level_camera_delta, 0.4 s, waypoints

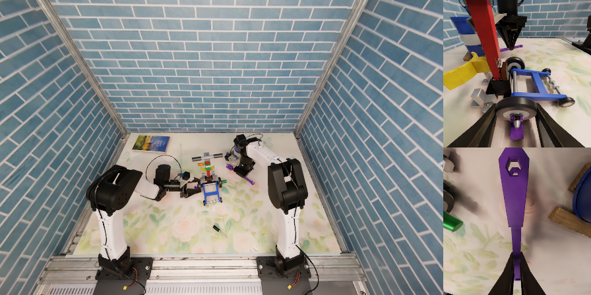R 117 758 443, -1 100 0, 62 1 79, 9. L -109 772 388, 95 27 13, 13 1 -99, 55. Camera 801, 1 77 64, 100 -1 0

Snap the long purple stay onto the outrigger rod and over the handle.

R500477488503501501491 L499500498499509499460
